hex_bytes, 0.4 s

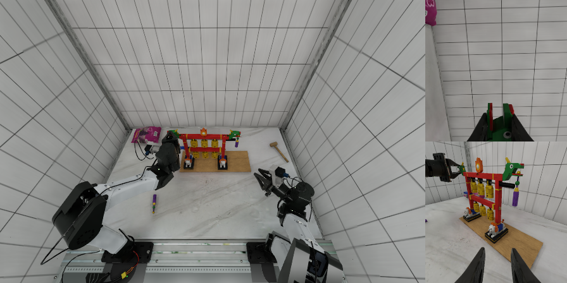R 203 610 323, -67 4 74, 74 1 67, 30. L -205 528 489, -22 1 98, 1 -100 1, 28. Camera 794, -1 77 64, 100 1 0

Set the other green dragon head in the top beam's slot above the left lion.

800800800800800800ACA7EF7F97F180F7EC80E8CD
